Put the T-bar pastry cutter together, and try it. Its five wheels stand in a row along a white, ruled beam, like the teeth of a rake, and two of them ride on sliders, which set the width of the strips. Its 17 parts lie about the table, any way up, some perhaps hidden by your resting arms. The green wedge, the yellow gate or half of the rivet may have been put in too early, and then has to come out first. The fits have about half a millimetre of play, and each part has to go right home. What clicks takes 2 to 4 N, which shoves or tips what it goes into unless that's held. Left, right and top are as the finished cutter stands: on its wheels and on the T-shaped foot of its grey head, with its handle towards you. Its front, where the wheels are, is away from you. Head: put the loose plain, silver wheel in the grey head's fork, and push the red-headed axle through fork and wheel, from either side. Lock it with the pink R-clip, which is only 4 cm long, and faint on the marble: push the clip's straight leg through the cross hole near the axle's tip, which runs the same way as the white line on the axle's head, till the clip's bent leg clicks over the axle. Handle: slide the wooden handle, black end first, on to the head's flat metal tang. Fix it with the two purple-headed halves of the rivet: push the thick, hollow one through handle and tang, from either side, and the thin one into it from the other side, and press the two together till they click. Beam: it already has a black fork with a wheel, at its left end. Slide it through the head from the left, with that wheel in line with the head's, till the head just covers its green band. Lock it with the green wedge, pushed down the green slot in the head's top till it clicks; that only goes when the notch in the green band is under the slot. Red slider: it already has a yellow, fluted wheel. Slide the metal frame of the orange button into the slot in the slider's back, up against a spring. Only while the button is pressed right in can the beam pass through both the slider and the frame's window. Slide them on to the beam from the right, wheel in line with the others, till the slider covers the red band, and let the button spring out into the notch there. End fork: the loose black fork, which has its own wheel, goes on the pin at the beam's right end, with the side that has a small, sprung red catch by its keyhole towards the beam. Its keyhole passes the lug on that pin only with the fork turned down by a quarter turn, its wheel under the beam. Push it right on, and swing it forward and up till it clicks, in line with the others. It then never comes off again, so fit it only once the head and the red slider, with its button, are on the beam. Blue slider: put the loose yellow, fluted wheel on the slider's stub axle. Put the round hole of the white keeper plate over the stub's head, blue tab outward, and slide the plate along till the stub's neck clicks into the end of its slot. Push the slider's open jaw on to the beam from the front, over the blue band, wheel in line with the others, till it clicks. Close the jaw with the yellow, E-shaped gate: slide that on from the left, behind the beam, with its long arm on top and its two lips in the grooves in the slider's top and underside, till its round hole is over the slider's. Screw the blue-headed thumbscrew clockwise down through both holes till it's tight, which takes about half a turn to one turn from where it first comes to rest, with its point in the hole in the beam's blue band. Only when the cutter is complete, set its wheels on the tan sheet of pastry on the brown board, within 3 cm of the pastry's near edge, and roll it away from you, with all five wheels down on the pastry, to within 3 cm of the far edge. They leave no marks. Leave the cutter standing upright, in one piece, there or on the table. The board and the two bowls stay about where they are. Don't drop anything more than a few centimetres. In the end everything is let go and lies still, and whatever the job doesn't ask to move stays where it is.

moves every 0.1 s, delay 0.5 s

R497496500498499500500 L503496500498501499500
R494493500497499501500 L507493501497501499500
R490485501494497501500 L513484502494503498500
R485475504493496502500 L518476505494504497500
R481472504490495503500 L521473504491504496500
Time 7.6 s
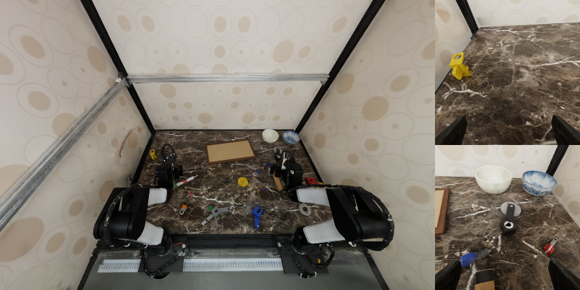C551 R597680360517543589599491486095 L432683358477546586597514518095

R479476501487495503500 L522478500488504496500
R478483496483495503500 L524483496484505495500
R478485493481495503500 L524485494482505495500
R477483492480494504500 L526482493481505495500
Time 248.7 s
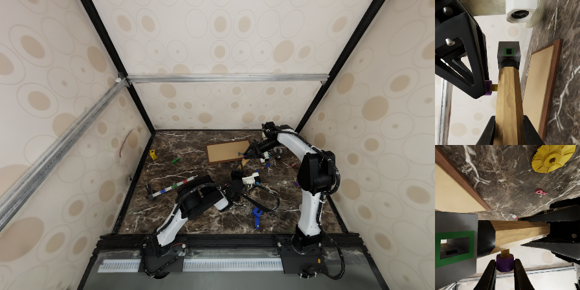C551 R539664360423563490506491401018 L534673355526502597519598493028

R500500500500500501514
R500500500500500501511
R500500500500500501509
hold
R497499499
R497499499
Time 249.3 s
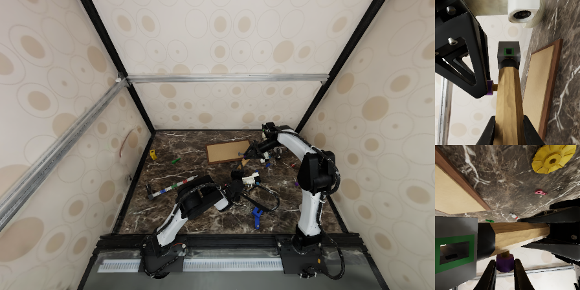C551 R539665360423563490506492401018 L534673355526502597519598493028

R497499499
R497499499
R497499499
R498498499
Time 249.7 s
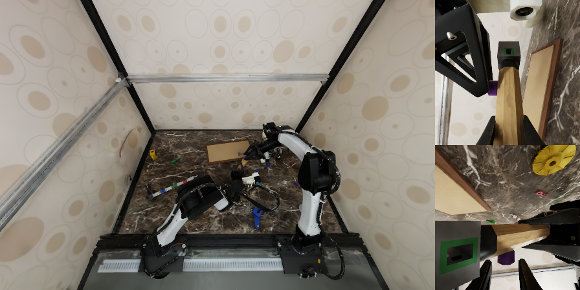C551 R540665361423563490506492401028 L534673355526502597519598493028

R498498499
R498499499
R498499499
R498499499
R498499499
R498499499
R498499499
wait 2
R504495500
R509491500
R520483499501498499512
R531476499503498498512
R541478493507494493507
R545486483509489489500
R533492481507489489500
R532493479510487486500
R533491478513486484500
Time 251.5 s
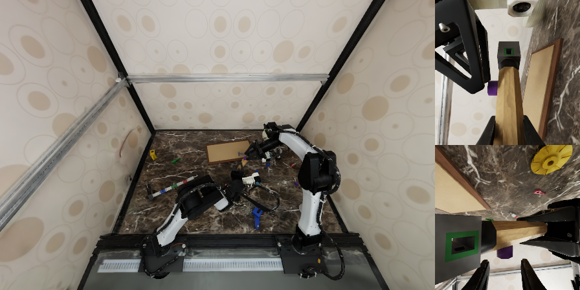C551 R544662362422562491507494400039 L534673355526502597519598493028

R539491477516484482500
R542492474517484481500
R542496474517483481500
R541500475517482480500
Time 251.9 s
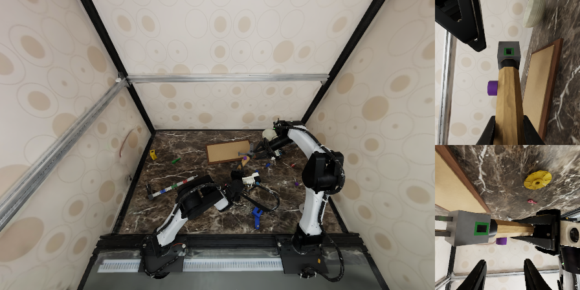C551 R554661359428568488515498401040 L534673355526502597519598493028

R540502478518482480500
R540502481520482480500
R541502483521482480500
R541502486521483479500
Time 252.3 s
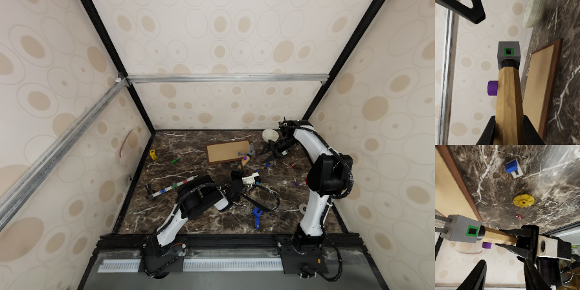C551 R564661353440579489529509405040 L534673355526502597519598493028

R540503488521483479500
R540505490521483479500
R540505491522482479500
R540505492522483479500
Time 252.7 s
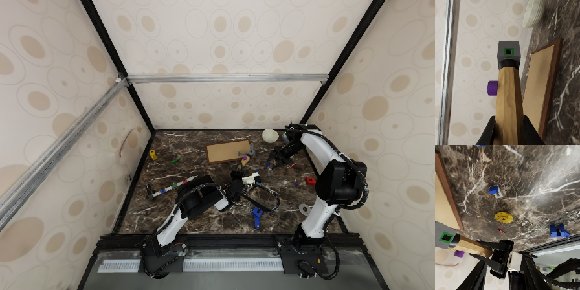C551 R574664345454588492547516413040 L534673355526502597519598493028

R540504493522483479500
R540504495522483479500
R540505496522483478500
R539505497522483478500
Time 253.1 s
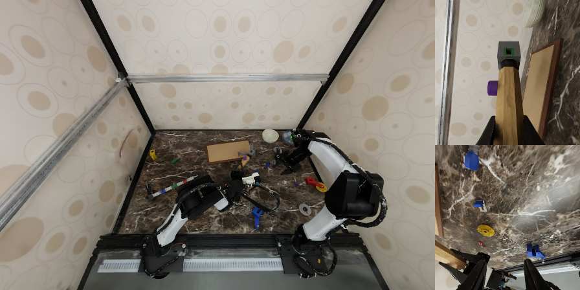C551 R583668338468595500563521425040 L534673355526502597519598493028

R539505498522482478500
R539505500523483478500
R539506502523483478500
R539506503523482478500
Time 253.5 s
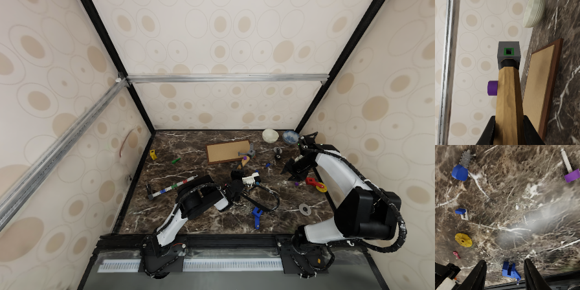C551 R593672332481598511577522440040 L534673355526502597519598493028

R539508506523482478500
R537507508522483478500
R528501512519486482500
R524499518517489484500
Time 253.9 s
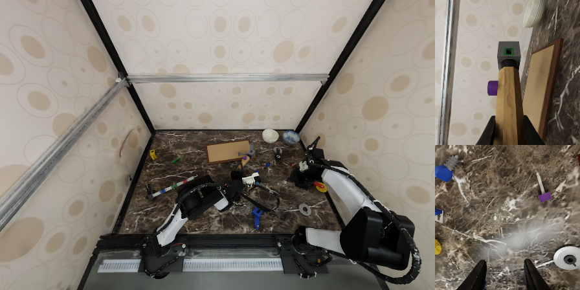C551 R601678326493597525588518456040 L534673355526502597519598493028

R520498521515491487500
R518500519513494489500
R516500517511495491500
R514499516510496492500
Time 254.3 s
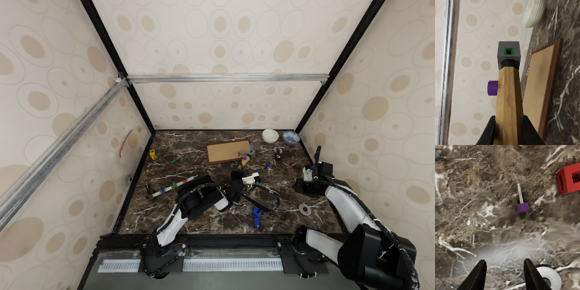C551 R610686323501593537596510472040 L534673355526502597519598493028

R512497514510497493500
R510497514509499494500
R509497515507500495500
R509497515506500496500
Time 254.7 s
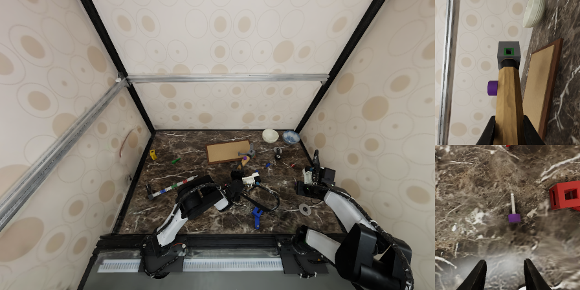C551 R614689325505589545598504480040 L534673355526502597519598493028

R508497514506500496500
R507494512506501496500
R507492510506501497500
R506492509506501497500
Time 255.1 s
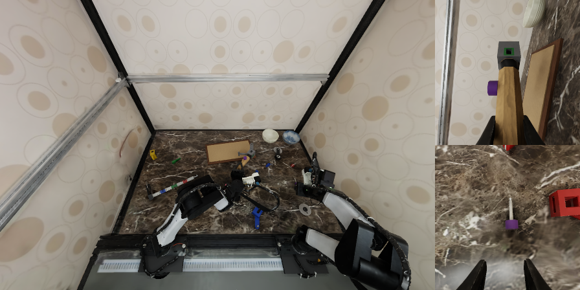C551 R615691327506588548599502483040 L534673355526502597519598493028

R506492508505501497500
R506492507505501497500
R506492507504501497500
R506492507504501497500
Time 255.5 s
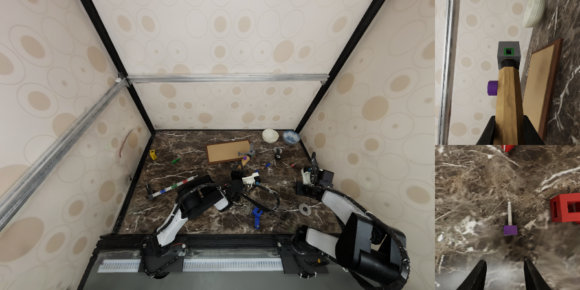C551 R615693328506587549599502484040 L534673355526502597519598493028

R506493507504501497500
R506492507504501497500
R506492507505501497500
R506492507505501497500
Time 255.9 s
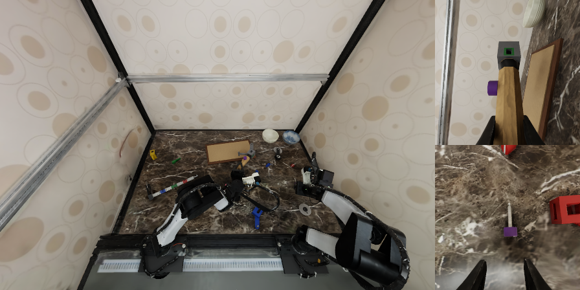C551 R615693328506587549599502484040 L534673355526502597519598493028

R506492507505501497500
R506492507504501497500
R506492507504501497500
R505493506504501497500
R505493506504501497500
R506498508504500497500
R507503510504499498500
R508508512503498498500
R508509514503498499500
R508507515504498498500
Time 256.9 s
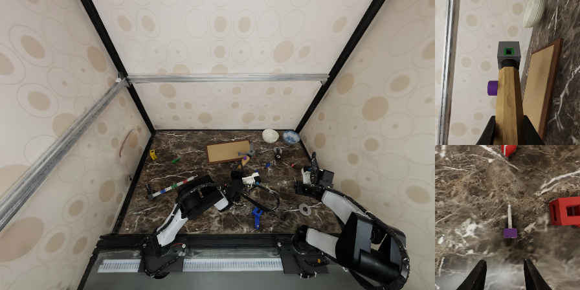C551 R616692329506586550599502484040 L534673355526502597519598493028

R507504516505499498500
R507501515506500497500
R506500514505500497500
R505500513505500497500
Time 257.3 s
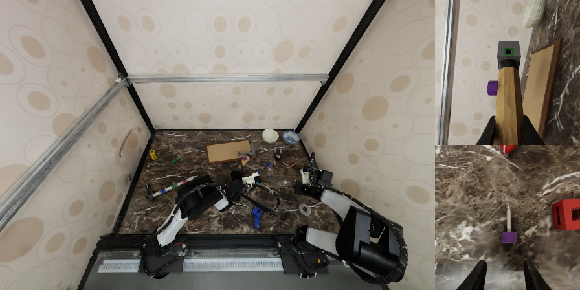C551 R616696330505587549599503486040 L534673355526502597519598493028

R504499511504500498500
R504501509503501498500
R503503508
R502503506
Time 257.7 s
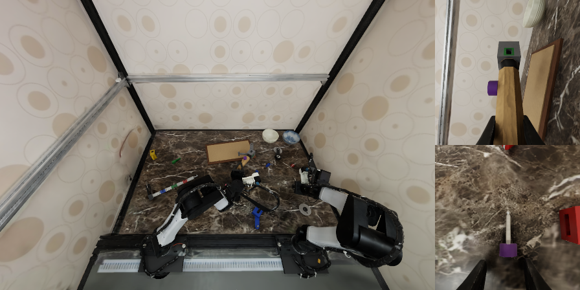C551 R617699333504587550599503487040 L534673355526502597519598493028

R501503503
R499503500
R499503498
R499503498
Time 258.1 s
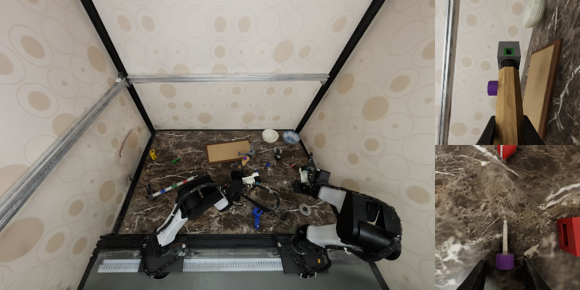C551 R618700335506585553599501487040 L534673355526502597519598493028

R499503498
R499503498
R499503498
R499503498
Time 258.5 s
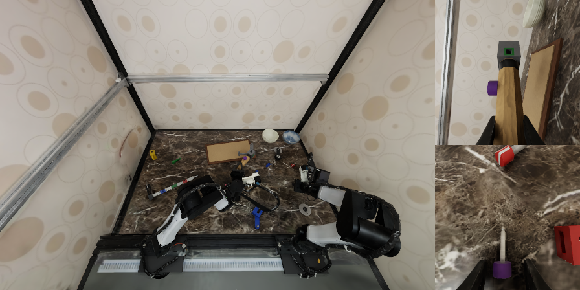C551 R619700337507584554599501487040 L534673355526502597519598493028

R499503498
R499503498
R499503498
R499503497
R499503497
R499503496
R498503496
R498504496
R498504496
R498504495
R498504495
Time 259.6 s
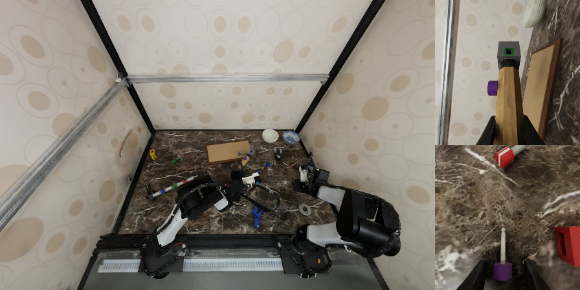C551 R619700337507584554599500487040 L534673355526502597519598493028

R498504495
R498503495
R498504495
R498504496
R498503496
R498504495
R498504495
R498503495
R498504495
R498504495
R498504494
R498504494
R498504494
R498504494
R498504494
R498504494
R498504495
R498504495
R498504495
R498504494
R498504494
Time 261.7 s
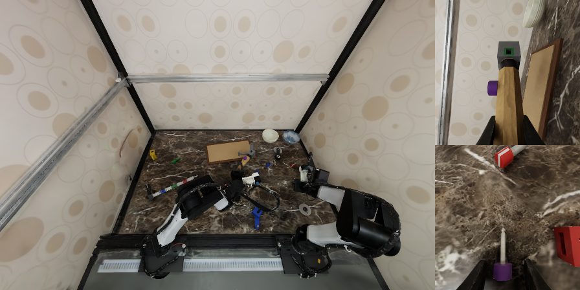C551 R619700337507584554599500486040 L534673355526502597519598493028

R498504494
R498504495
R498504495
R498504495
R498504494
R498505493
R498505493
R498504494
R498504494
R498504494
R498504494
R498504494
R498504494
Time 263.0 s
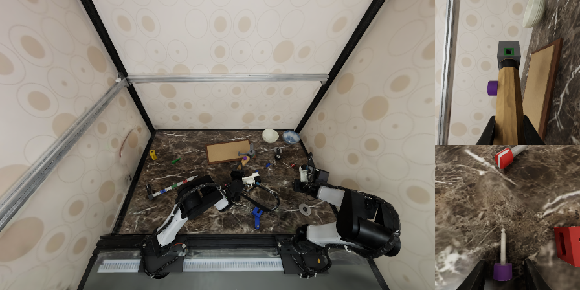C551 R619700337507583555599500486040 L534673355526502597519598493028

R498504494
R498504494
R498504494
R498504494
R498504495
R499504495
R499504495
R499504495
R498504495
R498504495
R498504495
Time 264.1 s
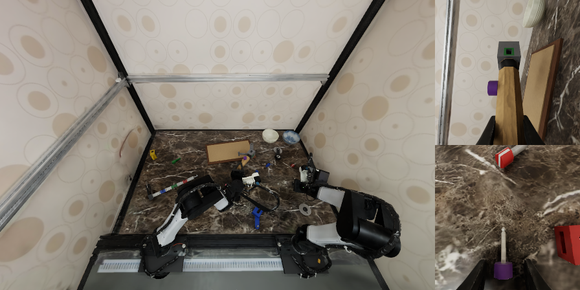C551 R619700337507583555599500486040 L534673355526502597519598493028

R499504496
R499504496
R499504496
R499504496
R499504496498500501460
R499504496498500501460
R499504497498500501483
R499504497498500501484
R499504496498500500484
R499504496498500500484
R499504497
R499504496
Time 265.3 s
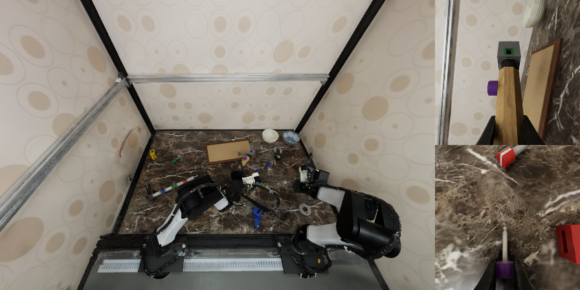C551 R618700336507583555599501487017 L534673355526502597519598493028

R499504496
R499504496
R499504496
R499504496
R499504496
R499504496
R499504496
R499504496
R499504496
R499504496
R499504496
R500496498
R501488500
R501481501
R502476503
R504470508
R507465513506500497490
R510466519509500496490
R512468525511500495490
R514468530514500494490
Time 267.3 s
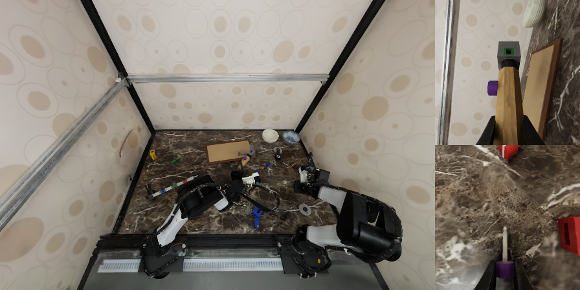C551 R617699333504587549599503487017 L534673355526502597519598493028

R514469532515500493490
R515469533516501493490
R515469533516501493490
R516469533516501493490
